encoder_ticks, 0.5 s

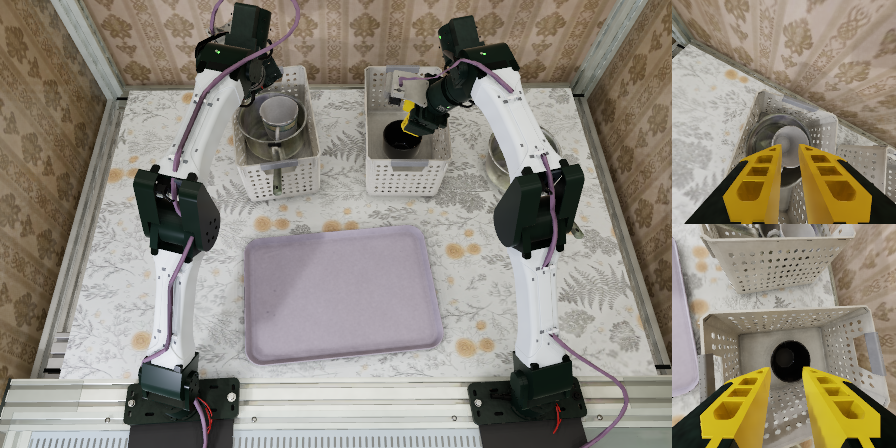R joints 10 135 139 -69 -25 -67, 510 -111 178, 27 50 -83, 96 -12 23, 32. L joints -18 133 139 -56 -14 -40, 582 194 214, 67 8 -74, 41 -87 27, 17. Camera -161 28 956, 48 0 -88, 0 -100 0
2159,3585,3631,1259,1764,1281,32,1844,3562,3633,1416,1891,1590,17

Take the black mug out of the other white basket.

2158,3577,3615,1269,1765,1283,32,1845,3568,3641,1409,1892,1590,16
